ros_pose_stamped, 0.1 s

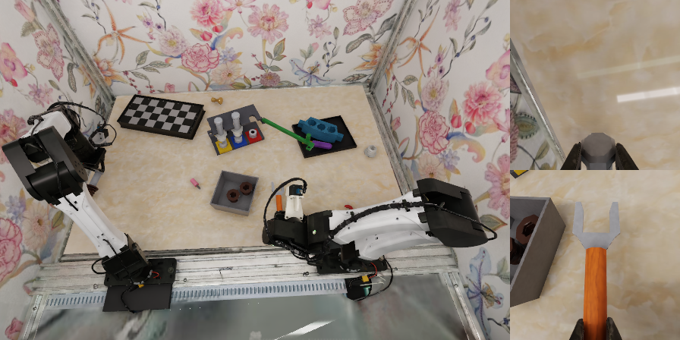R 135 -114 63, 69 22 -69, -1 -95 -31, 16. L 340 495 63, 0 7 -100, -21 -97 -6, 27. Camera -183 -39 834, 53 0 -85, -5 -100 -3
right_pose: {position: {x: 0.1352, y: -0.1137, z: 0.0628}, orientation: {x: -0.916, y: 0.062, z: -0.369, w: 0.143}}
right_gripper: {position: 0.0161}
left_pose: {position: {x: 0.3400, y: 0.4949, z: 0.0635}, orientation: {x: -0.994, y: 0.108, z: 0.005, w: 0.033}}
left_gripper: {position: 0.0271}

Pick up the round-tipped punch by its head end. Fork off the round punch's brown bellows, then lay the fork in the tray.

right_gripper: {position: 0.0000}
left_pose: {position: {x: 0.3407, y: 0.4952, z: 0.0313}, orientation: {x: -0.993, y: 0.109, z: 0.038, w: 0.012}}
left_gripper: {position: 0.0000}
